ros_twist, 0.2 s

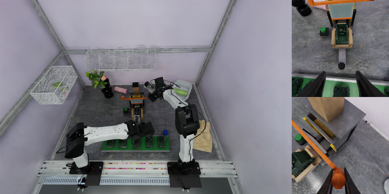R 475 -98 149, 43 48 -77, 75 -66 0, 18. L 238 -6 133, 69 10 -72, 6 -100 -8, 63. Camera -128 -87 884, 63 2 -77, 1 -100 -2

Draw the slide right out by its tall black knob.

right_twist: {linear: {x: -0.005, y: -0.003, z: 0.000}, angular: {x: -0.01, y: 0.01, z: 0.00}}
right_gripper: {position: 0.000}
left_twist: {linear: {x: -0.088, y: -0.135, z: 0.107}, angular: {x: -0.22, y: 0.23, z: 0.00}}
left_gripper: {position: 0.064}
